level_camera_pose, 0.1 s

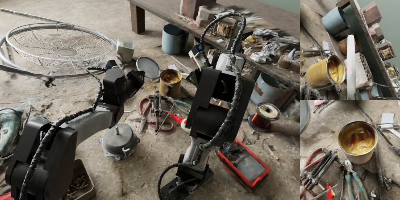R 162 514 577, -47 66 58, 84 12 53, 20. L -33 487 571, 45 14 88, 50 -86 -12, 8. Camera 702, 0 74 67, 100 0 0
R541628394453566558584512553020 L492622393545514588550414488008

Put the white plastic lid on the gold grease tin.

R542622398454559566582500557020 L491623393544515589583455467002
